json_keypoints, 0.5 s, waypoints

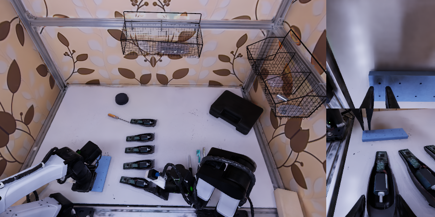R 126 -7 31, 17 89 -42, 98 -19 -1, 41. L 118 236 33, -1 1 -100, 100 -6 -1, 13. Camera -146 -72 862, 64 1 -77, 1 -100 0
{"right": {"points": [105.6, -113.5, 81.2, 96.4, -0.7, 31.0, 156.1, -12.4, 30.6]}, "left": {"points": [119.3, 234.9, 153.0, 135.1, 234.5, 32.8, 101.8, 236.7, 33.1]}}

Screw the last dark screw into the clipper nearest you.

{"right": {"points": [105.6, -113.4, 81.4, 99.0, -1.2, 31.1, 153.6, -11.9, 30.8]}, "left": {"points": [118.3, 235.6, 142.7, 133.6, 235.2, 22.5, 100.6, 237.5, 22.8]}}
